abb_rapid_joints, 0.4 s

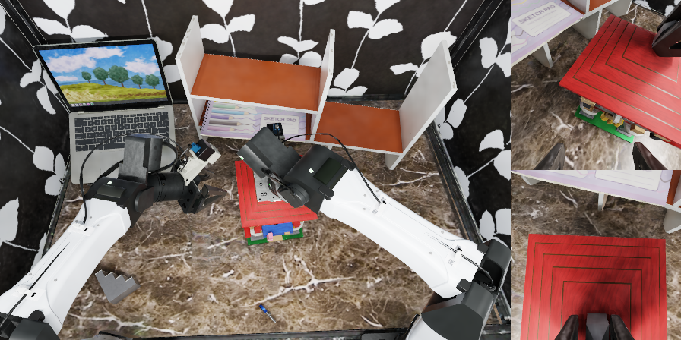R joints 48 106 104 -64 20 37, 334 -17 220, 51 6 -86, 11 -99 0, 28. L joints -14 85 62 -29 39 28, 339 116 193, 32 -74 -59, -85 -50 16, 58. Camera 22 40 818, 49 -2 -87, -3 -100 1
T_ROB_R: MoveAbsJ [48.2,105.7,104.1,-63.6,19.6,37.1], vmax, fine, tool0;
T_ROB_R: g_MoveTo 28.4;
T_ROB_L: MoveAbsJ [-13.7,84.9,62.2,-28.9,39.3,27.9], vmax, fine, tool0;
T_ROB_L: g_MoveTo 58.1;

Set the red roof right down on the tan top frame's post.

T_ROB_R: MoveAbsJ [48.3,105.6,104.8,-65.2,19.6,37.1], vmax, fine, tool0;
T_ROB_R: g_MoveTo 29.1;
T_ROB_L: g_MoveTo 58.5;
